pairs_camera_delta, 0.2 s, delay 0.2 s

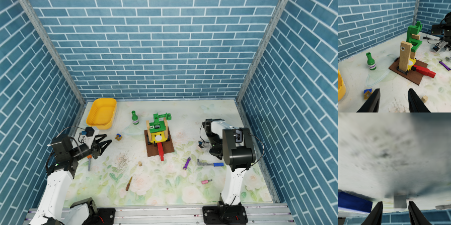R 300 245 958, 43 73 54, 45 -69 57, 38. L -295 126 789, 67 -36 65, 72 53 -45, 41. Camera 914, 0 -64 -77

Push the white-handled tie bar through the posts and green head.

R: position x=+0 y=-2 z=+5 rotation rx=+1.4 ry=-0.3 rz=-0.1 grip=-1 | L: position x=+0 y=+0 z=+0 grip=+1
